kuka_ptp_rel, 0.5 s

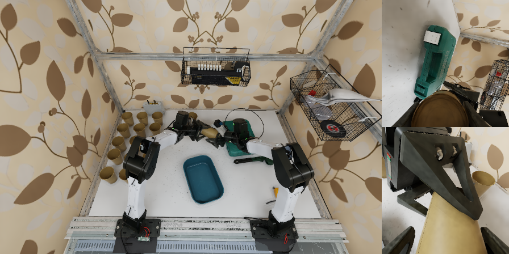R joints 20 110 65 16 -39 -25, 442 -40 125, 43 81 -39, 89 -44 7, 82. L joints -24 119 82 5 41 -78, 461 -16 135, 32 -85 -41, 33 -31 89, 57. Camera -118 63 883, 63 1 -78, 1 -100 0

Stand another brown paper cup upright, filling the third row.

R: PTP_REL {A1 -3.61, A2 -6.28, A3 -5.10, A4 -4.62, A5 -3.62, A6 -2.71}
R: GRIP(93.7)
L: PTP_REL {A1 0.10, A2 -0.41, A3 -0.29, A4 -0.82, A5 -0.03, A6 0.16}
L: GRIP(45.6)
